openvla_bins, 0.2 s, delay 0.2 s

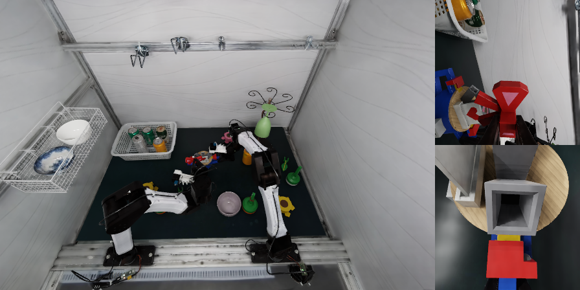R 10 83 1001, -60 56 57, -9 -75 65, 12. L -102 80 821, -29 -72 63, 21 -69 -69, 15. Camera 882, 0 -65 -76

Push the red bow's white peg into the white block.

128 128 128 128 128 128 0 134 146 146 130 140 131 0
